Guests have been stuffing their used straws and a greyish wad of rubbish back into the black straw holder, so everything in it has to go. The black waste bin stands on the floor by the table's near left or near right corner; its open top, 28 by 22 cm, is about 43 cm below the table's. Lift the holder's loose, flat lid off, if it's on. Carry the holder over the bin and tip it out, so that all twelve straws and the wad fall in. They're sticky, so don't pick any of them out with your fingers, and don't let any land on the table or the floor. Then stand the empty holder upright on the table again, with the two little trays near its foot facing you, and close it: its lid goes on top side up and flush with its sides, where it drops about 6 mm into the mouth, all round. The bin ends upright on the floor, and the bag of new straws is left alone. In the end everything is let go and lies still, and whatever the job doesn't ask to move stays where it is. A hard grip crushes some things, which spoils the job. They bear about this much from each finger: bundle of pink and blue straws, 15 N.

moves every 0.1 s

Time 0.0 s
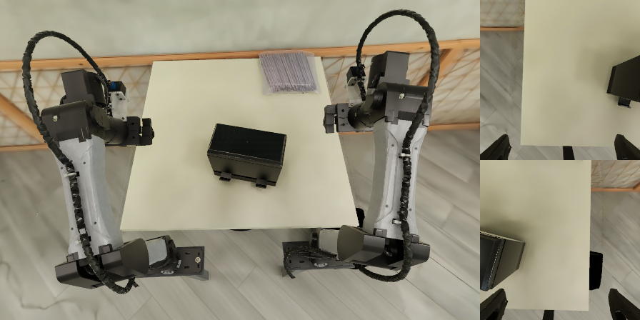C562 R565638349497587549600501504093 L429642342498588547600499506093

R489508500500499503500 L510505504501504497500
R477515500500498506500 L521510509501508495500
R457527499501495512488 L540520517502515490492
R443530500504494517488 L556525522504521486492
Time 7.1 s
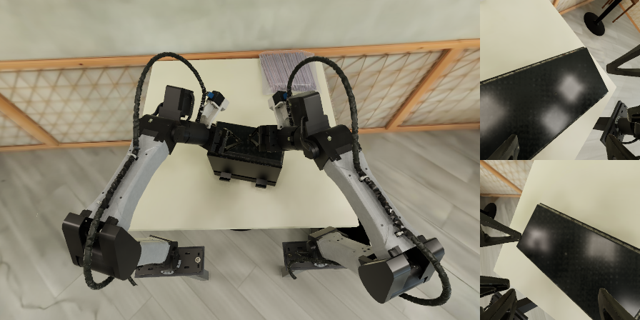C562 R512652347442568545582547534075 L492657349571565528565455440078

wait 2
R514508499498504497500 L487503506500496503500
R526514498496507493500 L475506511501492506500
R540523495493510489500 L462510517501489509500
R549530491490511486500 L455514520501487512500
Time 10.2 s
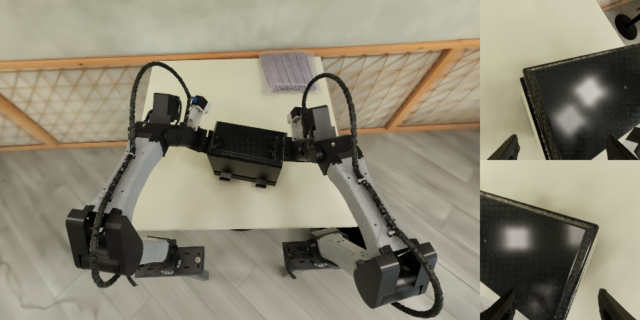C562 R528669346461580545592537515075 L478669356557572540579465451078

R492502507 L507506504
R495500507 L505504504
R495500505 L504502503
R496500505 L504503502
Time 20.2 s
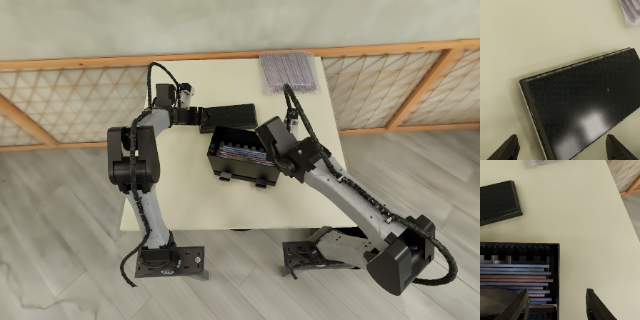C562 R532666349513575565598500480053 L458702403544572554590464474078

L500503499
L500503499
L500503499
L501502500
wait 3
R500510504
R502521508500501500500
R502529510
R501530513
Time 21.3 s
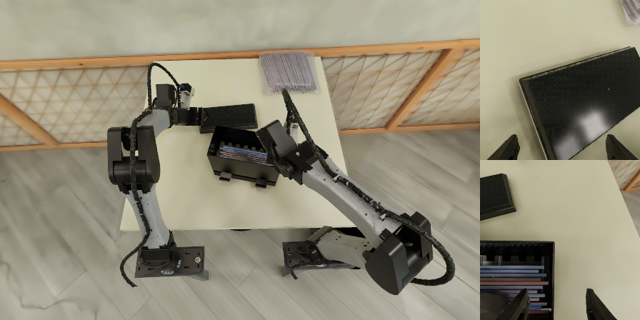C562 R533673349515576564598498479053 L458702403544572554590464474078

R497523513502499502500
R495517512503499503500
R493512510503498504500
R494512509502499504500
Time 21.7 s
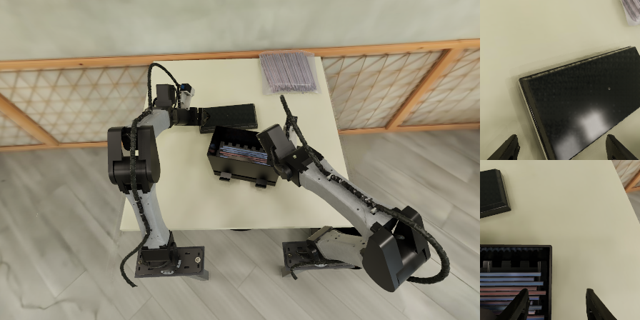C562 R534678351516575564598498479053 L458702403544572554590464474078

R494509507501499503460
R495506505500499503460
R495504503500498502466
R496503502500498502486
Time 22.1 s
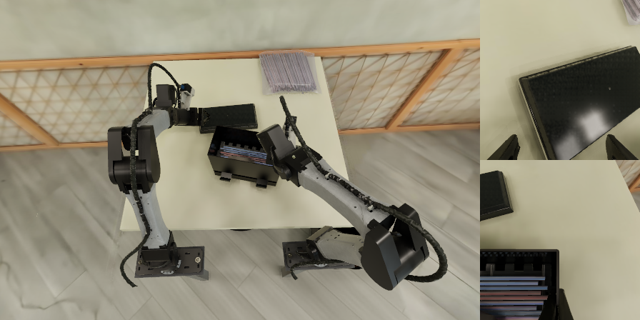C562 R533679353514574566598501479003 L458703403544572553590464474078

R498504501
R499505499
R499504499
R500504498
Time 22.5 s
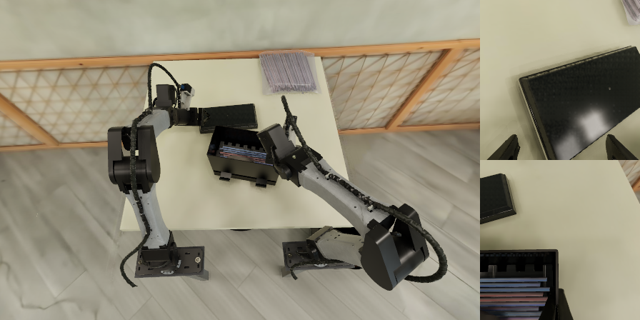C562 R532680353512574566598502479003 L458703403544572553590464474078

R495483505503500506498
R490463512508501513498
R488450511509501514498
R487438511511501514498
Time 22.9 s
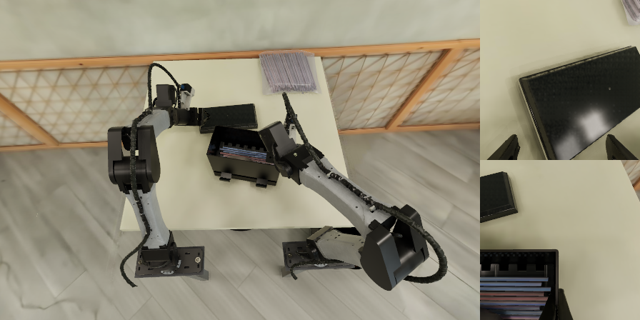C562 R533678353512576564598502480002 L458703403544572553590464474078

R489437507510502512498
R489437505510502512498
R491442504509503511498
R493448503508503510498
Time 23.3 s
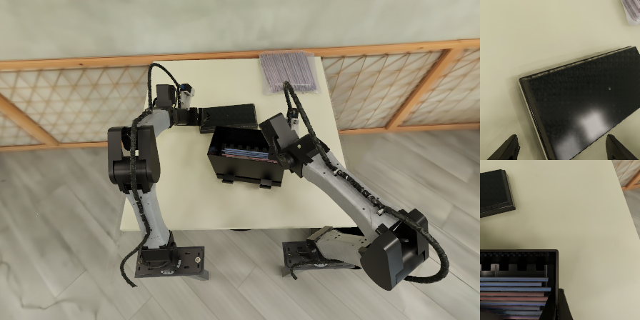C562 R534670350514579560598497482002 L458703403544572554590464474078

R491456505509503511498
R489462508511503512498
R487464512513504513498
R485463514514504514498
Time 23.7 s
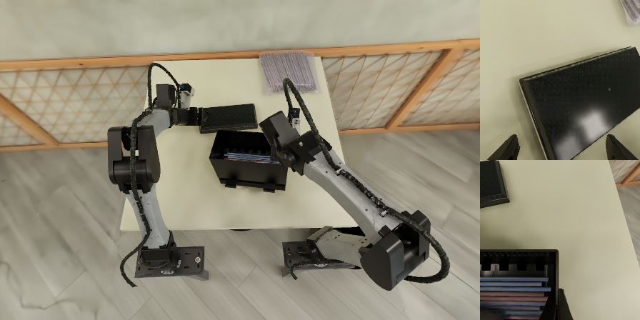C562 R535669348516581557598493482002 L458702403544572554590464474078

R485462516515504515498
R485462517516504515498
R486464517515505515498
R487470514513504514498
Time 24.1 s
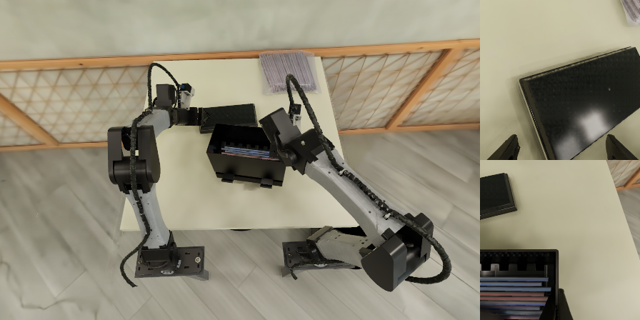C562 R534664350513578561598499481002 L458702403544572554590464474078

R490479512510503511498
R492488508507502507498
R495496505503500504498
R497499503
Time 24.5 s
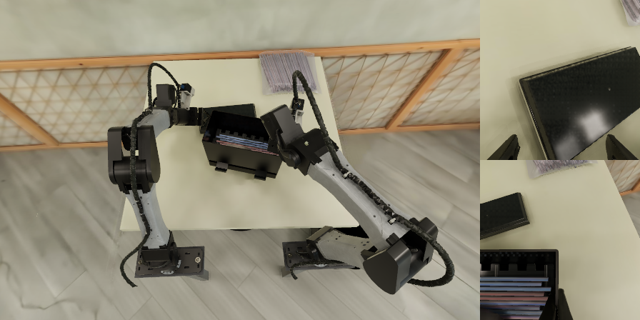C562 R532660352509575566597507479002 L458702403544572554590464474078

R498500502
R499500502
hold
hold
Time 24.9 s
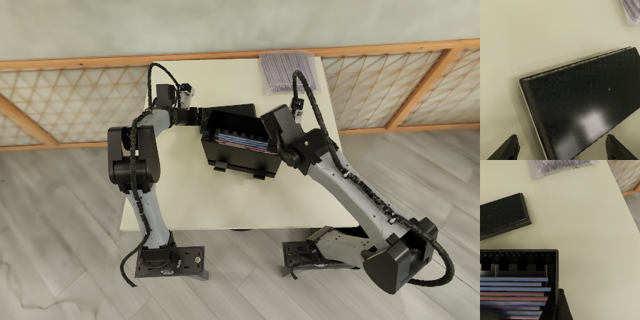C562 R531660352508575566597508479002 L458702403544572554590464474078

hold
hold
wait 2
R515501502498500497498
R529501503495501494498
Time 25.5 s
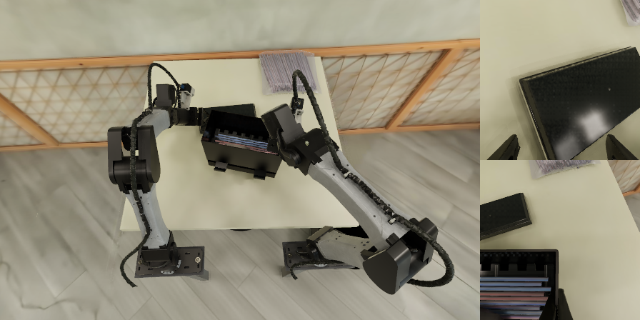C562 R532660353508575566598508479002 L458702403544572554590464474078

R553499504491501491498
R570496502487501488498
R577493499484499490498
R576493496481497492498
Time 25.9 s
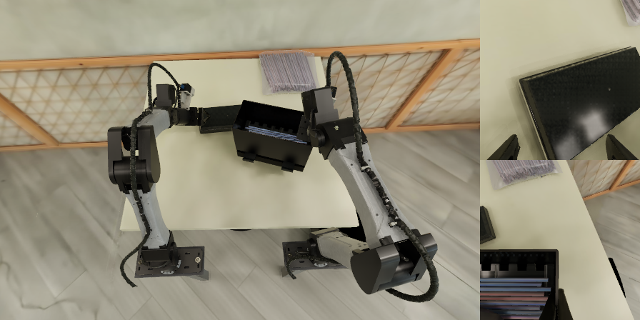C562 R557655357521577560595499469002 L458702403544572554590464474078

R570497494480494496498
R564502493479491500498
R560505489480489504498
R558506487482489507498
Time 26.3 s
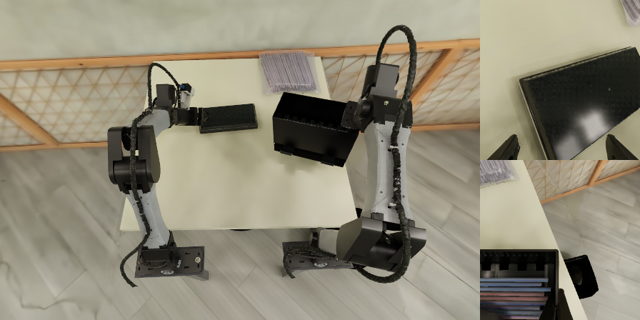C562 R586649359528581551593492463002 L458702403544572554590464474078

R555508484485488509498
R552511482486487511498
R549516478488486512498
R547520475489486514498
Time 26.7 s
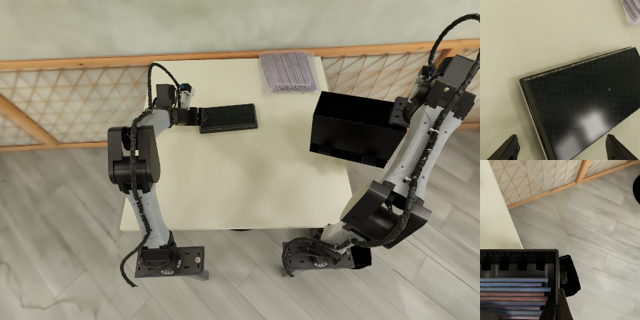C562 R614645357529583547592489463002 L458702403544572554590464474078

R544526471490485515498
R541530469490485516498
R536537466491483516498
R531543465491482517498
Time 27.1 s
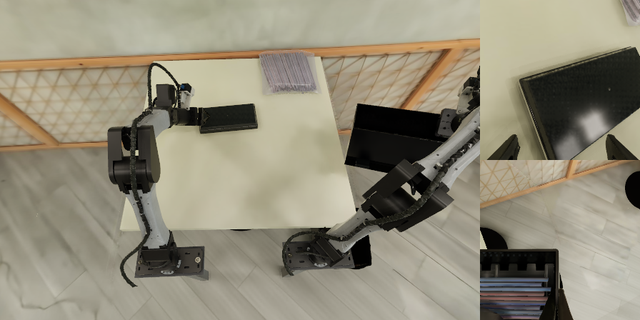C562 R641648348528585544593487466002 L458702403544572554590464474078

R525553463491481519498
R520559463490479520498
R510570464488476521498
R501578464486474522498
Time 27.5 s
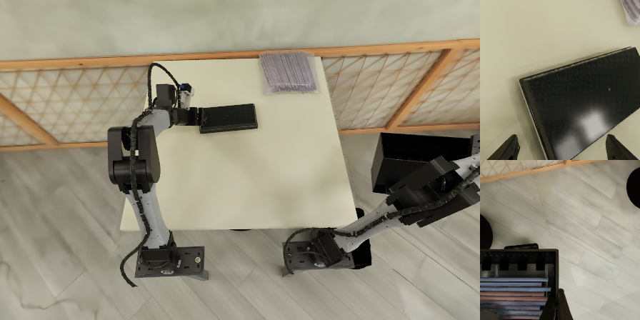C562 R660659338524588540596485476002 L458702403544572554590464474078

R490586468484471522498
R483591471482469522498
R474594475478467520498
R471596475475465518498
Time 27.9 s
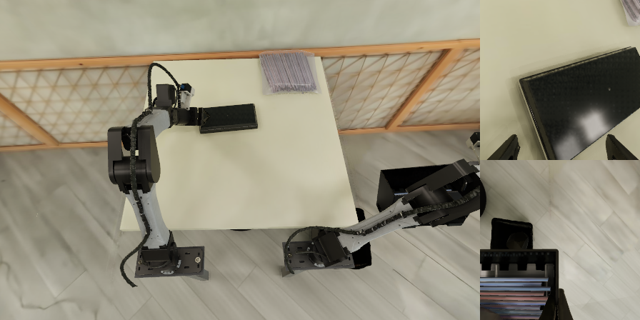C562 R671685331513595530599486503002 L458702403544572554590464474078

R464598473471463517498
R458602471468462517498
R453601469465461516498
R451597465464461515498
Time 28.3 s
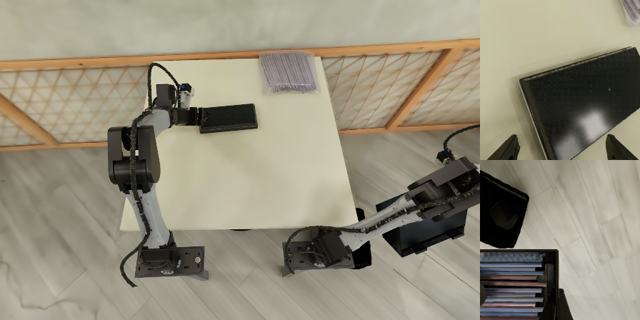C562 R672711331510599513592486536002 L458702403544572554590464474078

R455582462465465513498
R460571458467469511498
R464553458470475510498
R465542460473480510498
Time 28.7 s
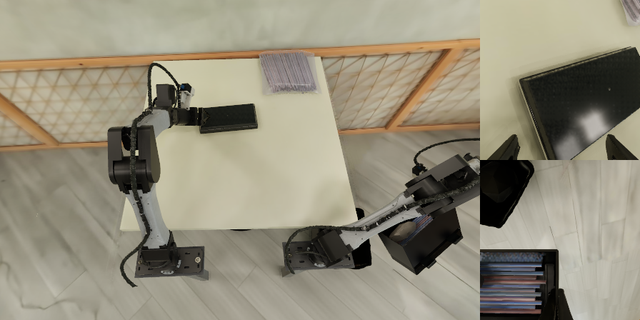C562 R672727329517599501581486557002 L458702403544572554590464474078

R462531462476486513498
R458525464478489516498
R454524464478492518498
R451524463478493520498
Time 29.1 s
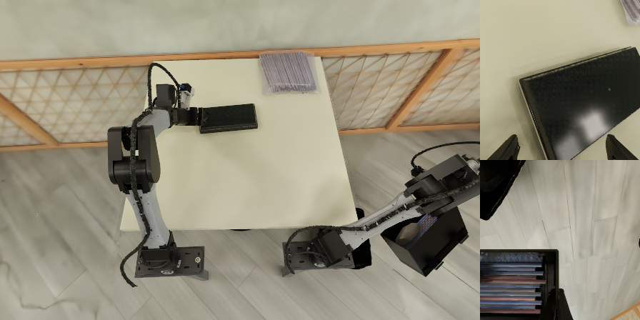C562 R675728330522598501577482561002 L458702403544572554590464474078

R449524462478493520498
R449525461478493521498
R452522463479494520498
R459515467482496518498
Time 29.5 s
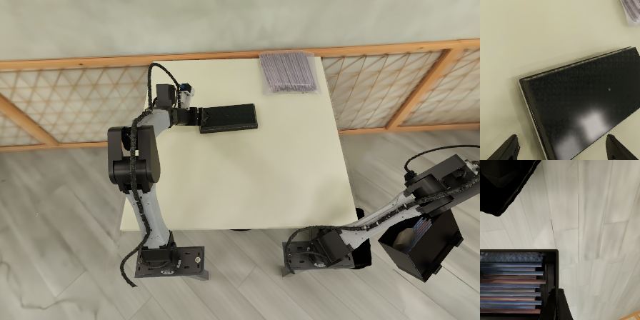C562 R670734326516598494575492566002 L458702403544572554590464474078

R465506472485498515498
R471499478488499512498
R475497483491500510498
R477498486493501510498
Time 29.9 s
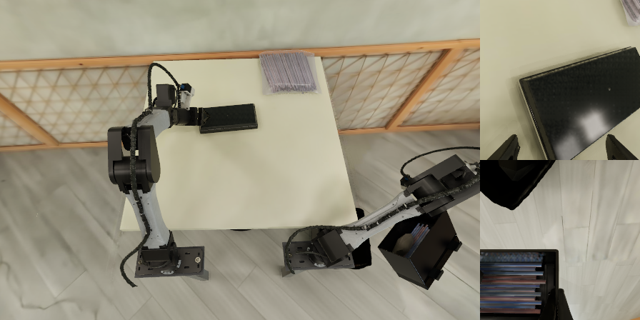C562 R667735323512598486574500567002 L458702403544572554590464474078

R480497489495501509498
R483497492496501508498
R487497494498501506498
R491497496499501504498
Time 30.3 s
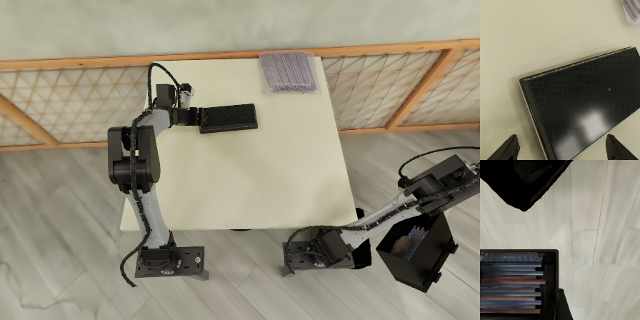C562 R663735321507598483574507567002 L458702403544572554590464474078

R495497498
R498497499
R500497500
R501497501
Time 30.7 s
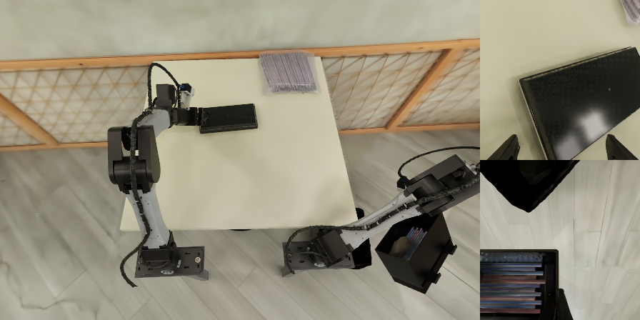C562 R662735320505598482574509567002 L458702403544572554590464474078

R501497501
R501497501
R502497501
R501497501
R503497502498500494498
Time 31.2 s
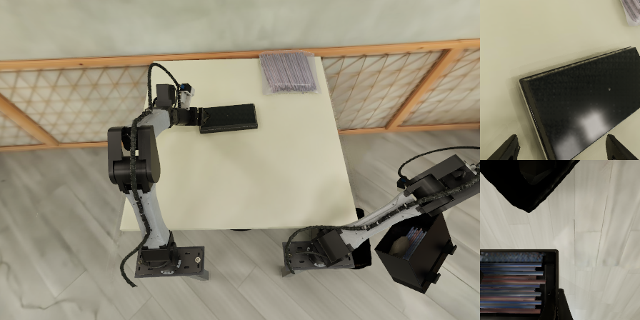C562 R662735320505598482574509567002 L458702403544572554590464474078

R504497503495500488498
R505498504489498480498
R509499506484496474498
R511500508481495470498
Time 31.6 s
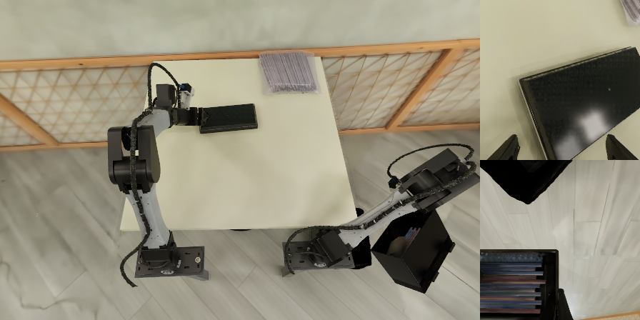C562 R658736321517595472573507568002 L458702403544572554590464474078

R513500508479494468498
R513499506477494468498
R512497504476494467498
R512497501476495469498
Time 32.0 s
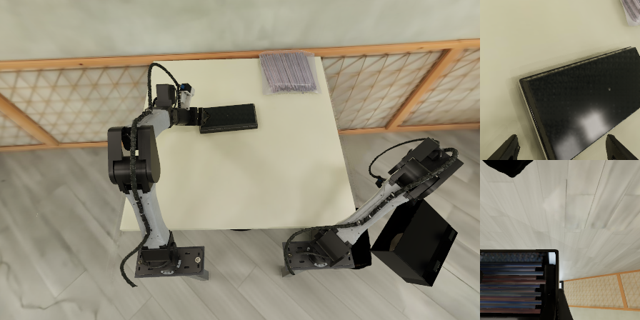C562 R657737327541582460568501573002 L458702403544572554590464474078

R508501497476495472498
R506505493478497477498
R503508489478499480498
R502506487480500483498
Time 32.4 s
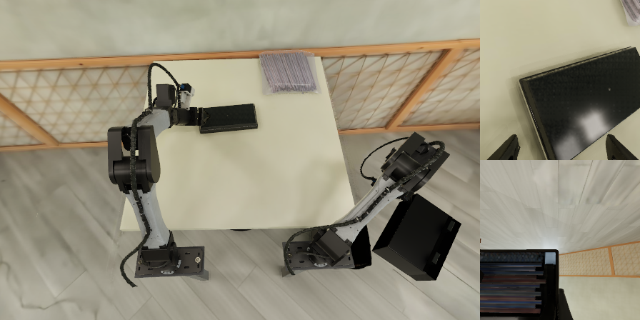C562 R657737329555569453566498575002 L458702403544572554590464474078

R501503488480499484498
R501500489480499485498
R500500490480499485498
R499501490479499486498
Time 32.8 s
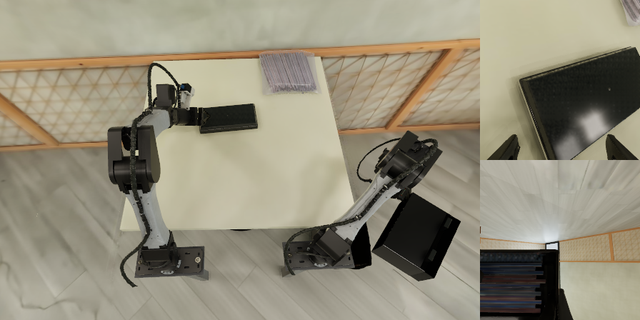C562 R656737329561559448566497575002 L458702403544572554590464474078

R499500491479499486498
R500497492479499486498
R500495492479498486498
R498496491478498487498
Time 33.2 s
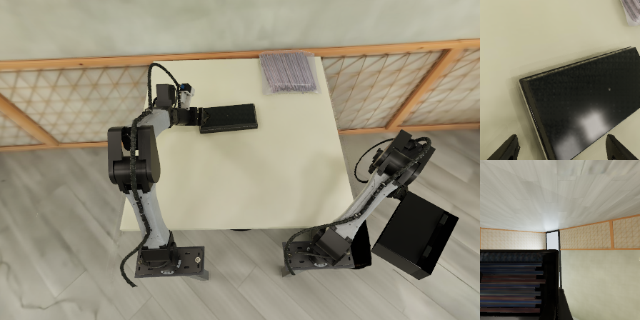C562 R656738330567549444567495574002 L458702403544572554590464474078

R497497490476498487498
R497498491476498487498
R495497492476498488498
R494496491476498489498
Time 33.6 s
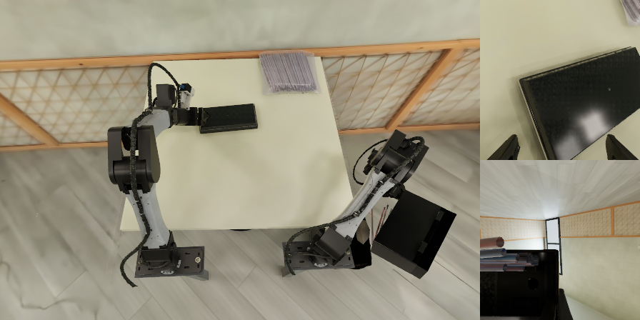C562 R655738330570538440567493574002 L458702403544572554590464474078

R495495491476498490498
R495496489478498493498
R495497488479497495498
R495497488480497497498
